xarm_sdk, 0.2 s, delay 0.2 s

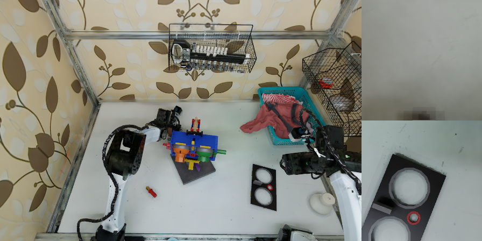R 237 -330 214, 46 6 -89, 12 -99 0, 73. L 546 90 15, 58 -41 -70, -53 -84 5, 36. Camera -120 54 893, 63 2 -78, 1 -100 -2
right.set_servo_cartesian([236.6, -329.8, 214.2, -180.0, -27.6, 7.1])
right.set_gripper_position(659)
left.set_servo_cartesian([546.1, 90.4, 14.8, 175.8, -45.4, -29.4])
left.set_gripper_position(330)

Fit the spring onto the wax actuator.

right.set_servo_cartesian([236.6, -329.7, 214.2, -179.9, -27.6, 7.1])
right.set_gripper_position(655)
left.set_servo_cartesian([546.5, 90.5, 17.6, 175.8, -45.4, -29.4])
left.set_gripper_position(0)
